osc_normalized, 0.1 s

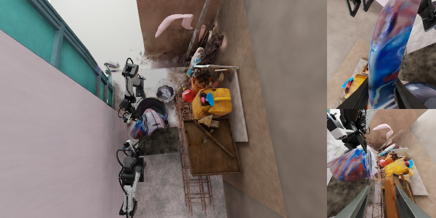R 68 -161 653, 36 86 -37, 71 0 70, 54. L 41 14 525, 64 -76 -8, -43 -27 -86, 47. Camera 225 -166 1711, 1 23 -97, 100 -3 0

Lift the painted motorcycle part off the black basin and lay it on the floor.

[0.048, 0.086, -0.030, -0.105, 0.160, -0.006, -0.12, -0.004, 0.000, 0.000, 0.000, 0.000, 0.000, 0.24]
